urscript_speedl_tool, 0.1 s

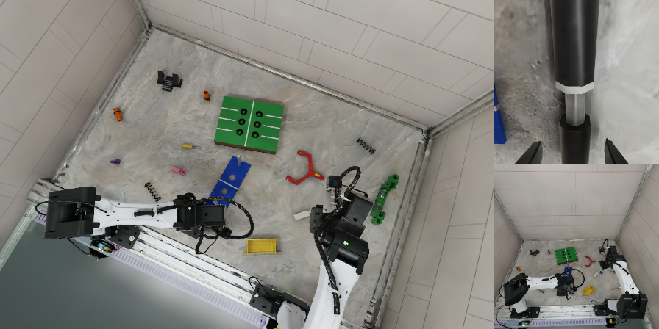R 213 828 87, 4 91 41, -100 1 7, 29. L -154 985 74, 2 100 1, -42 2 -91, 46. Camera 1012, 0 97 26, 100 0 0

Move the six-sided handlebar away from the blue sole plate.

speedl(in_tool([0.000, 0.000, 0.000, 0.00, 0.00, 0.00]), a=5) # right
rq_move(177) # right
speedl(in_tool([-0.018, 0.009, 0.027, -0.04, -0.08, 0.00]), a=5) # left
rq_move(131) # left
